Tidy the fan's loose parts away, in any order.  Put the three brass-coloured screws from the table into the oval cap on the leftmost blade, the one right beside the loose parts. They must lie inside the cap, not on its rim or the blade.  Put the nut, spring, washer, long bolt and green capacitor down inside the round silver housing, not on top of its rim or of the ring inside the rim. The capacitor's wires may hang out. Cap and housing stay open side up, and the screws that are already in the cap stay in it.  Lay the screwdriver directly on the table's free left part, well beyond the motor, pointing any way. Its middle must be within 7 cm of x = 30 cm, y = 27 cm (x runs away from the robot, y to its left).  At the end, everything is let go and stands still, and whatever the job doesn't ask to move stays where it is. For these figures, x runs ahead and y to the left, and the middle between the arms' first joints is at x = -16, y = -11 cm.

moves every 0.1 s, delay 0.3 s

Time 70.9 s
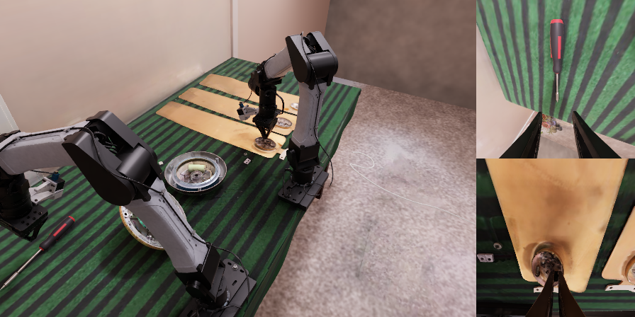C538 R521669491500600498551501586017 L373648366472596507588528461045

R495476493499504499500
R478475484501506500505
R460477477504507502505
R449487468504506502507
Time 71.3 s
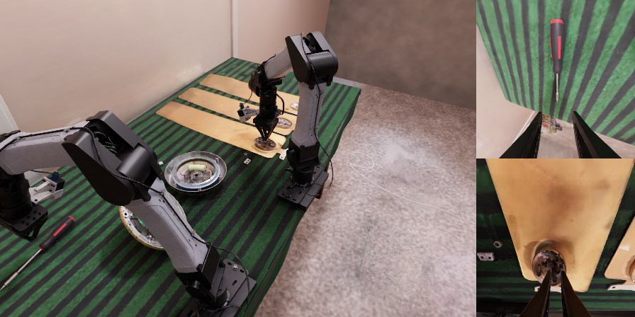C538 R522668490502600495553503585016 L373648366472596507588528461045

R447496465503507502505
R465509473502506501500
R480519483501505500500
R493517494500505500500
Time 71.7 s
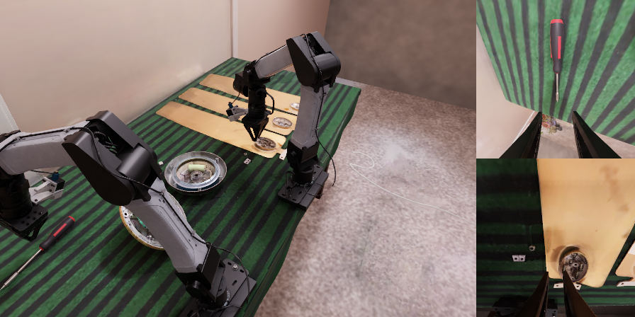C538 R507664481501600498551501586025 L373648366472596507588528461045

R495509500501504501500
R493501504503503502500
R494499503503502502500
R495499502
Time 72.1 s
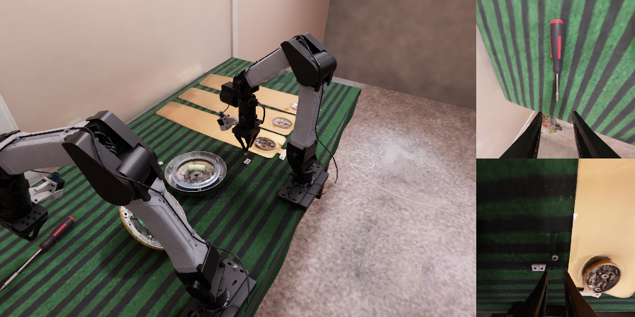C538 R504669475502600497553501585025 L373648366472596507588528461045

R496499501
R497499501
R498499501
hold
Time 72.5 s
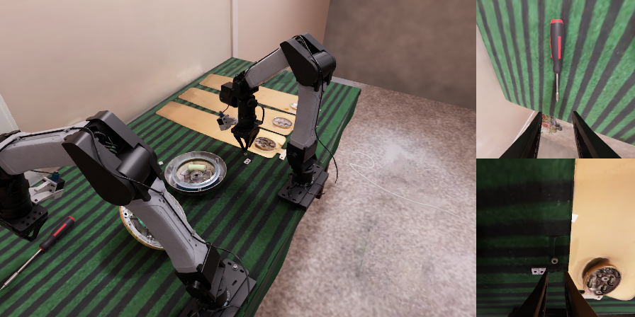C538 R503669476501600498555501584025 L373648366472596507588528461045

hold
hold
hold
R499505501
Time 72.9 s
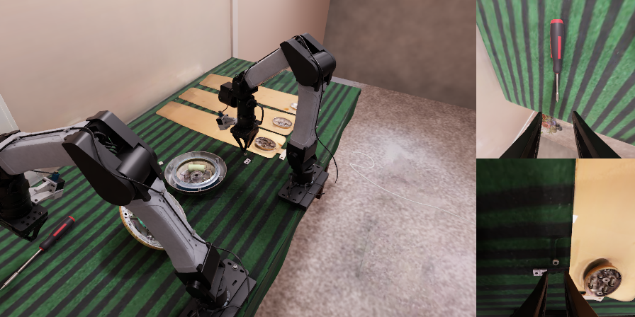C538 R502669476500600499555501584025 L373648366472596507588528461045

R497510502501500501500
R498515501
R499517501
R500516500
R500514500499500499500
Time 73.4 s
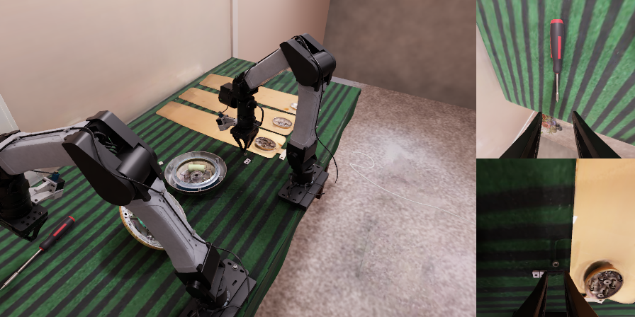C538 R502671476499600500555501584025 L373648366472596507588528461045

R500509500
R499506500
R500505500
R501504499
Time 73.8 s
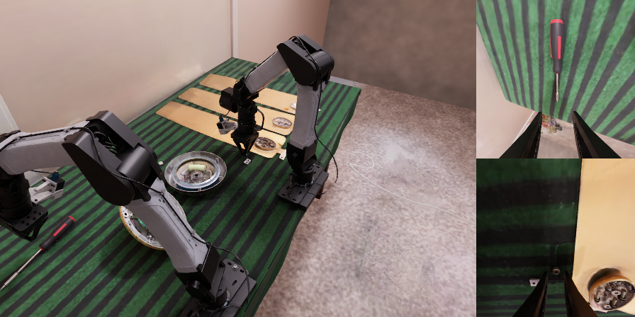C538 R502674476499600500555501584025 L373648366472596507588528461045

R501504499
R501504499
R501504499
R501502500
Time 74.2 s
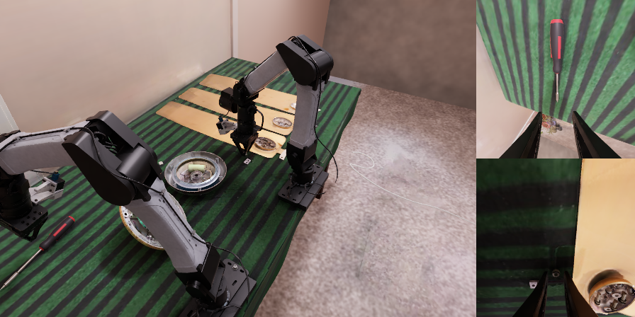C538 R502674476499600500555501584025 L373648366472596507588528461045

hold
hold
hold
R500501500500500500481
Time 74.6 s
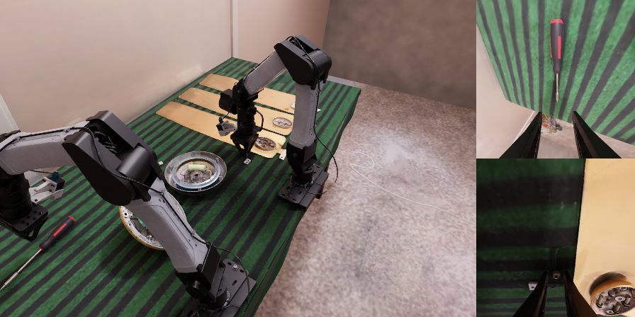C538 R502675476500600499555501584025 L373648366472596507588528461045

R500501500500500500481
R500501500500500500492
hold
R505486496498500498500
R509470492496501496500
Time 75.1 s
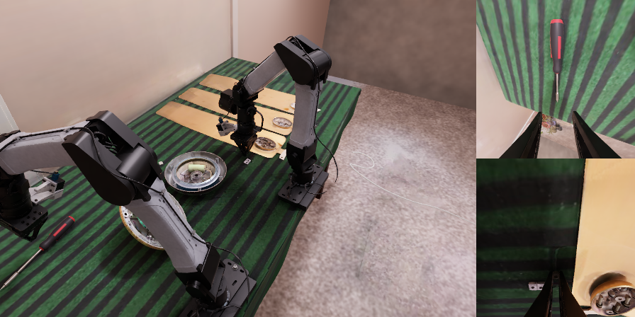C538 R502675476500600499555501584010 L373648366472596507588528461045

R503450490497504497500
R494433493500506500500
R474448477502511502500
R462470460502514502500
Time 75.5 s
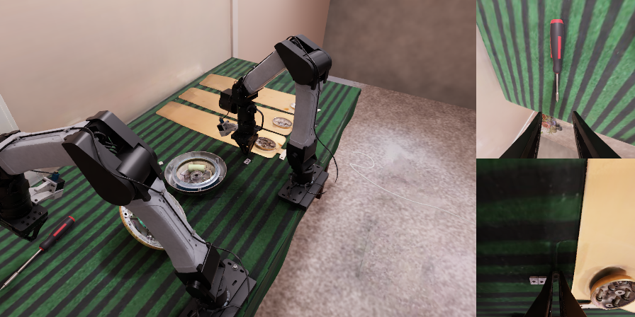C538 R503671475503600496556501583010 L373648366472596507588528461045

R457494443499515500500
R456502443499518499500
R452504447499520500500
R448504449500520502500
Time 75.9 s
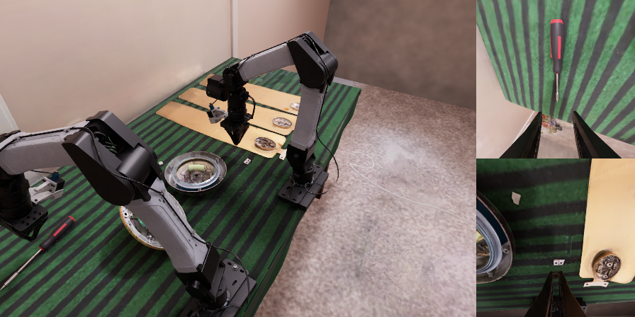C538 R491659464500600500559500581010 L373648366472596507588528461045

R444503449501519504500
R442504449501517505500
R456513463500513504500
R472522477500510502500
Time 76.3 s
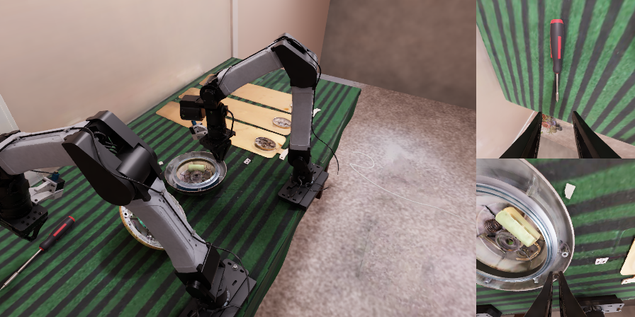C538 R477663446503600499567498574010 L373648366472596507588528461045

R488516491500507501500
R492507497500505502500
R495500499500503503500
R497498499
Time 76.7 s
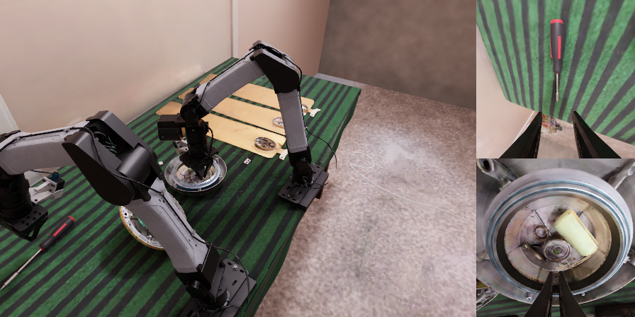C538 R467670436503600499573498569010 L373648366472596507588528461045

R499498500
R499498500
R500498500
R500498500
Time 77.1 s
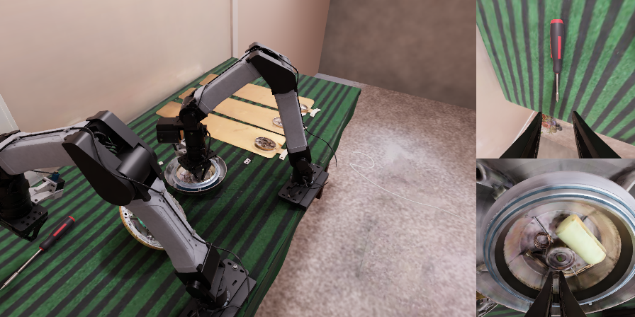C538 R465670436501600499574500567010 L373648366472596507588528461045

R500498500
R500497500
R500497500
R500497500
R500497500
R499498500
R500498500
hold
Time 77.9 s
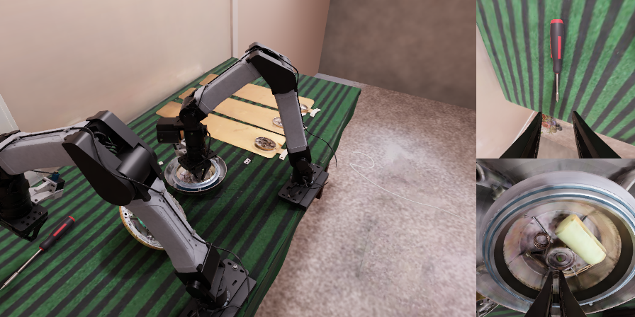C538 R465670436501600499575500566010 L373648366472596507588528461045

hold
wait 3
R500502499500500499514
R500503500500500499514
R502502500500500499509
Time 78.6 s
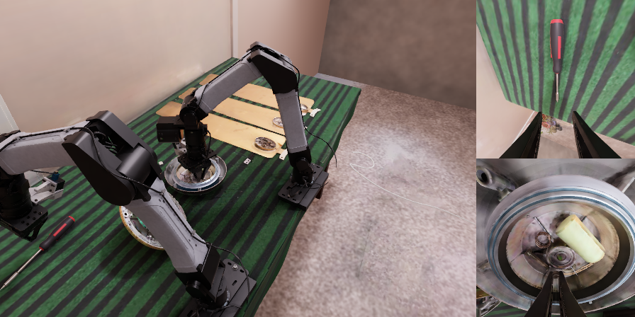C538 R465669436500600499575500566010 L373648366472596507588528461045

R504501500500500498500
R506489499500500496500
R509477498500501495500
R504459493500501497513
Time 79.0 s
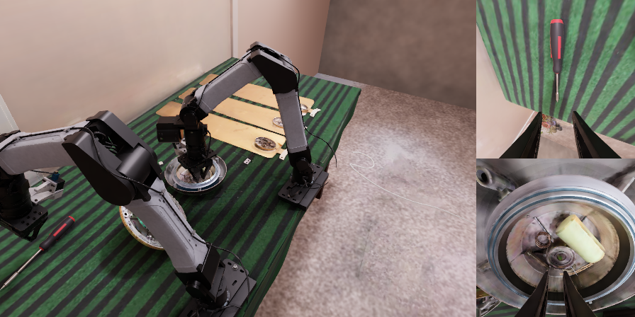C538 R465669436500600499575500566023 L373648366472596507588528461045

R497445488500501499513
R492446486500500501514
R492455486500500502508
R499475492
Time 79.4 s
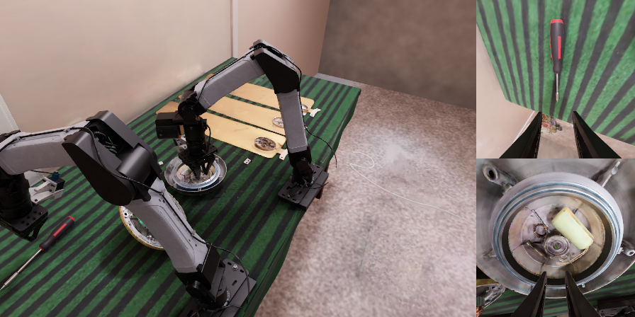C538 R466660434502600499575499566035 L373648366472596507588528461045

R503489497
R503495500
R500496500
R498496500
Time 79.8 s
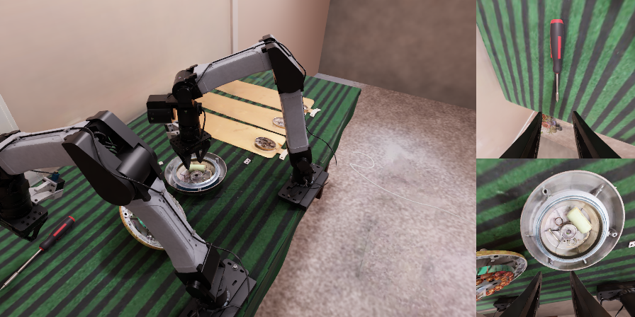C538 R463650431499600499574501567042 L373648366472596507588528461045

R497496500
R497497500
R498499500
hold
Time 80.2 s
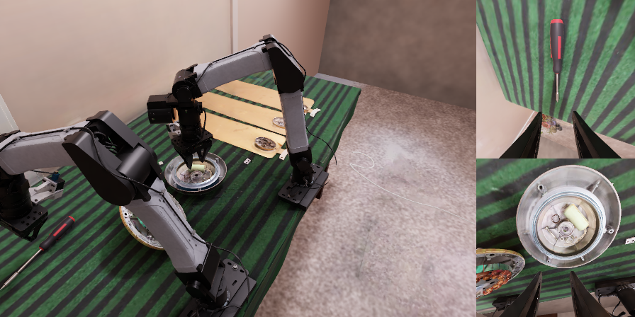C538 R464649431501600499575500566042 L373648366472596507588528461045

hold
hold
hold
hold
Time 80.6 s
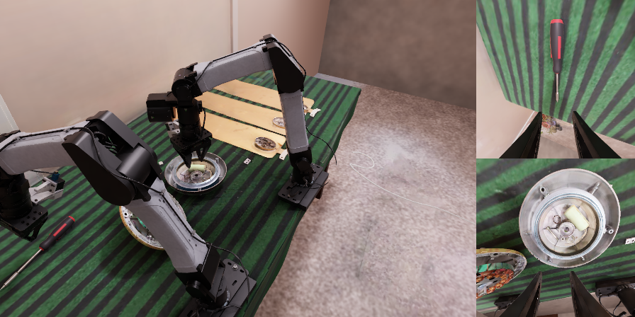C538 R464649431500600499575500566042 L373648366472596507588528461045

hold
hold
hold
hold
